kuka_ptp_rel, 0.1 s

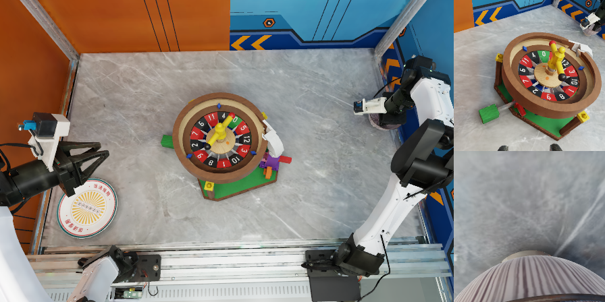R joints -23 136 114 -61 6 -104, 443 -515 39, 8 -15 -99, 98 -16 11, 32. L joints 30 65 79 -85 63 55, 232 270 338, 58 -69 -43, -68 -71 22, 26. Camera 33 21 837, 36 -1 -93, -3 -100 0

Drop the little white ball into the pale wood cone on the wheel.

R: GRIP(32.5)
L: GRIP(26.4)
